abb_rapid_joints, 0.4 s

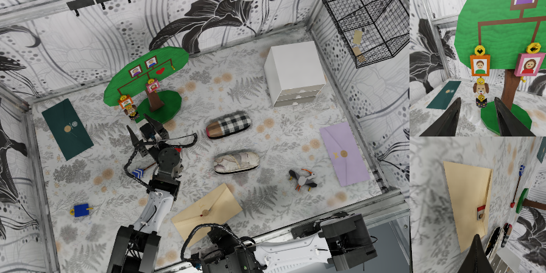R joints 87 99 60 -34 37 -24, 116 36 68, 61 19 -77, 74 21 64, 0. L joints -33 108 55 49 -52 -1, 472 165 206, 94 34 -1, 34 -94 -5, 55. Camera 116 69 1112, 27 -9 -96, -31 -95 0
T_ROB_R: MoveAbsJ [87.3,99.4,59.9,-34.4,36.9,-24.4], vmax, fine, tool0;
T_ROB_R: g_MoveTo 0.0;
T_ROB_L: MoveAbsJ [-32.7,107.9,55.4,48.5,-52.0,-1.2], vmax, fine, tool0;
T_ROB_L: g_MoveTo 54.8;

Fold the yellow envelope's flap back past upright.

T_ROB_R: MoveAbsJ [86.8,99.8,59.6,-35.7,36.8,-24.9], vmax, fine, tool0;
T_ROB_L: g_MoveTo 55.5;
